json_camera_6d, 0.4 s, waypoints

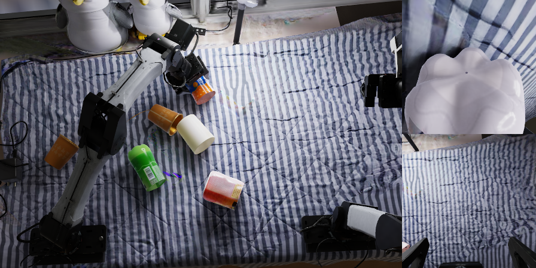R 401 -99 849, -2 -17 99, 100 -3 1, 95. L -11 -152 1172, 43 27 86, 79 -57 -22, 67. Camera 1097, 0 -32 -95
{"right": {"position": [0.401, -0.099, 0.849], "rotation": [-0.031, -0.986, -0.166, 0.999, -0.033, 0.011], "gripper": 0.095}, "left": {"position": [-0.011, -0.152, 1.172], "rotation": [-0.433, -0.773, 0.464, 0.791, -0.572, -0.215], "gripper": 0.067}}

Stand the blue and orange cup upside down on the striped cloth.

{"right": {"position": [0.401, -0.099, 0.849], "rotation": [-0.031, -0.986, -0.166, 0.999, -0.033, 0.011], "gripper": 0.095}, "left": {"position": [-0.015, -0.154, 1.173], "rotation": [-0.432, -0.773, 0.464, 0.793, -0.571, -0.214], "gripper": 0.053}}
